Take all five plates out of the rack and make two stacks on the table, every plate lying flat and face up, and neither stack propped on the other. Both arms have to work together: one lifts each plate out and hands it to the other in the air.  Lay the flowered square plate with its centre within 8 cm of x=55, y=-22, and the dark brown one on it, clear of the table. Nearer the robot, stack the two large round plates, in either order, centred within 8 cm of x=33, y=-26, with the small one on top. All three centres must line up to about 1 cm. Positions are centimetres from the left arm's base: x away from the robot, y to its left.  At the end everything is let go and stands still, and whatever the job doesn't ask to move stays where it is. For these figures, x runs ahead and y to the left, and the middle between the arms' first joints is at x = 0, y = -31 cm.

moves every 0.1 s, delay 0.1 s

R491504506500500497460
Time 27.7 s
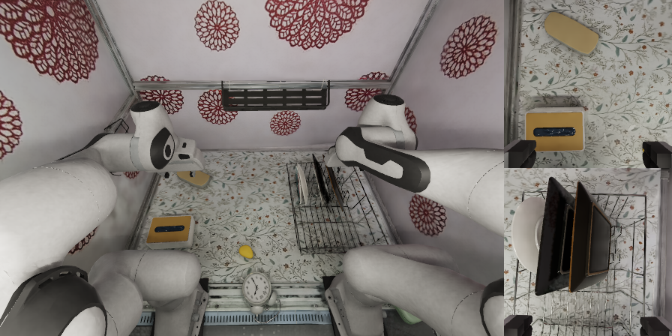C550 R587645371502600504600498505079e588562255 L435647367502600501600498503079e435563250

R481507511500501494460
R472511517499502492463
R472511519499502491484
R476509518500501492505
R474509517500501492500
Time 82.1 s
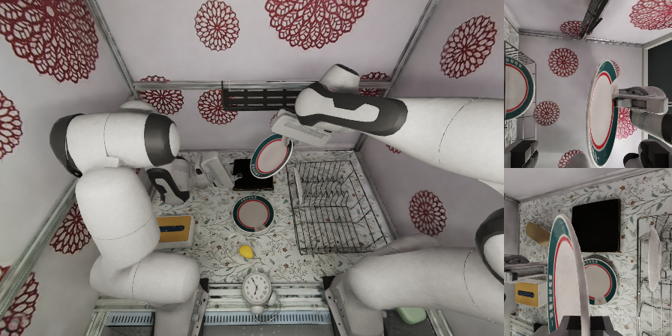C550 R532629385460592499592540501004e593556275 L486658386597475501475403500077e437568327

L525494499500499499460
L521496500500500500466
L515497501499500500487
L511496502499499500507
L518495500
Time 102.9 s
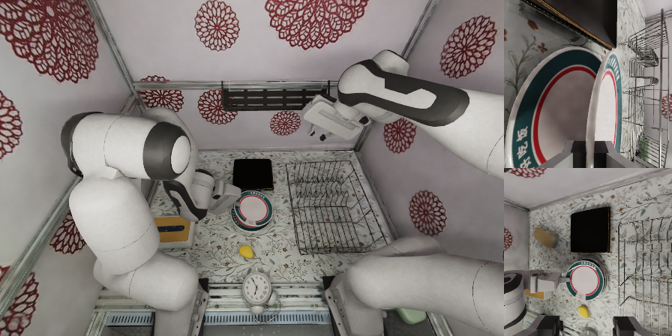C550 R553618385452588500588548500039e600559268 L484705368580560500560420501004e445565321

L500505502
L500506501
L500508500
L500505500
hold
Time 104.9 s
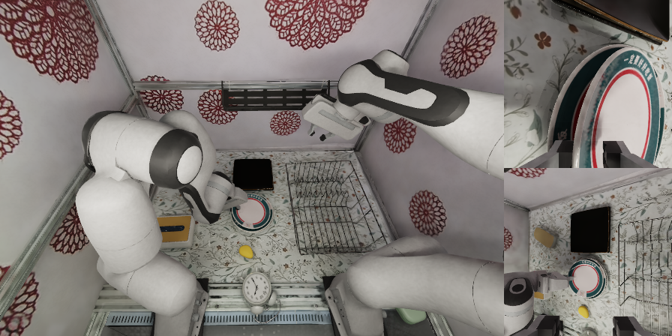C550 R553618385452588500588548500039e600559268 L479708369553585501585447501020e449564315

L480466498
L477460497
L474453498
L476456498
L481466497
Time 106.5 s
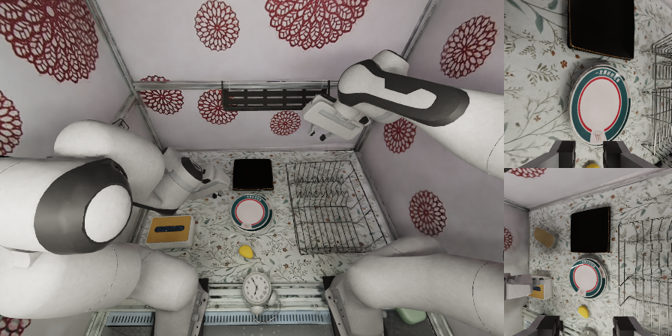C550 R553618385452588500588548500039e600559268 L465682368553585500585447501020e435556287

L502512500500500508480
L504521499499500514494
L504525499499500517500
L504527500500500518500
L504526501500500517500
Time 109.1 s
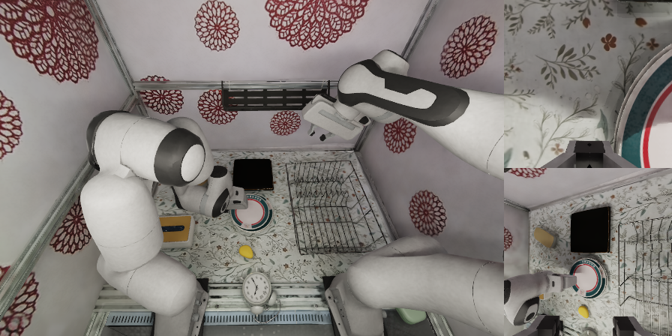C550 R553618385452588500588548500039e600559268 L469716369500600500600500501000e452566321

L507499500
L508500500
L507500500
L507500500
L504501500
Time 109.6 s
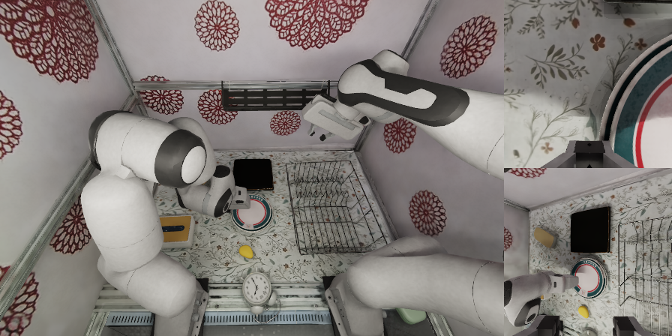C550 R553618385452588500588548500039e600559268 L473715368500600500600500501000e453566321

L502501500
hold
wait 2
L493492500
L486484500
L483473499
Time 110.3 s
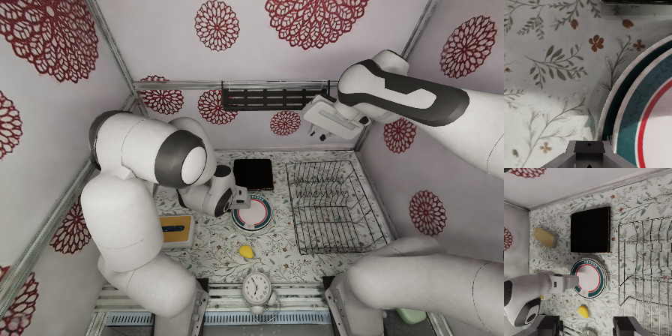C550 R553618385452588500588548500039e600559268 L471713369500600500600500501000e452565318

L485470498
L492482498
L497495498
L500504499
hold
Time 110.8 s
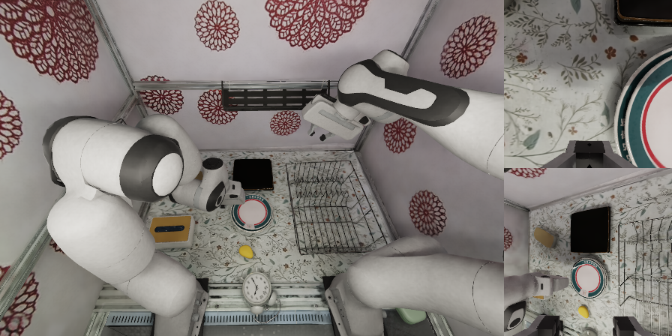C550 R553618385452588500588548500039e600559268 L467706368500600499600500501000e446560309

hold
hold
L497489500500500500540
L493478500500500500540
L487463499500500500532
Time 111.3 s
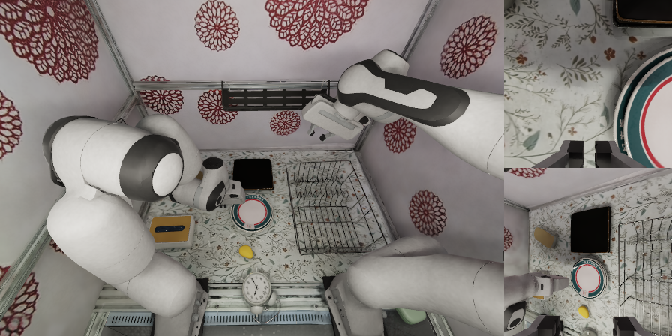C550 R553618385452588500588548500039e600559268 L466702369500600500600500501030e444559305

L484457498500500500510
L487462498
L490471498
L495489499
L498498500
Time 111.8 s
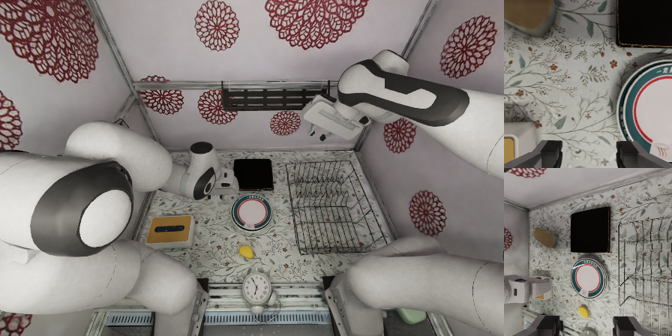C550 R553618385452588500588548500039e600559268 L461685368500600500600500501040e434556287

L500502500
hold
hold
hold
hold
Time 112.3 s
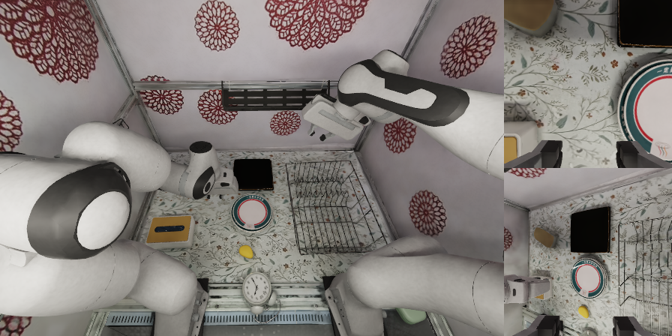C550 R553618385452588500588548500039e600559268 L461685368500600500600500501040e434556286

hold
hold
hold
hold
hold
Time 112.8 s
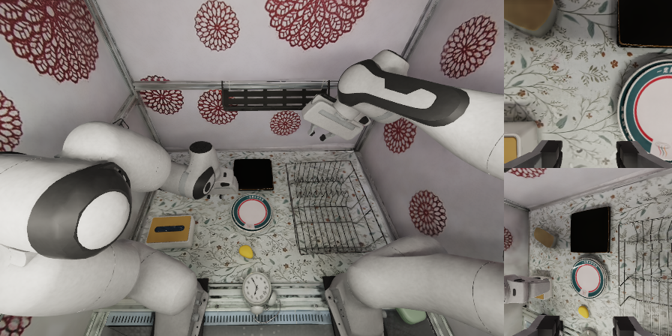C550 R553618385452588500588548500039e600559268 L461685368500600500600500501040e434556286

hold
hold
hold
hold
hold
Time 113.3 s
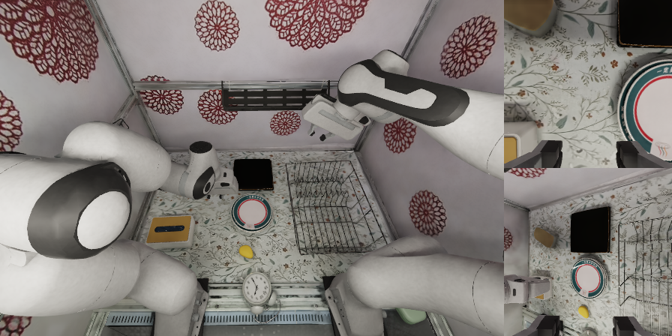C550 R553618385452588500588548500039e600559268 L461685368500600500600500501040e434556286

done
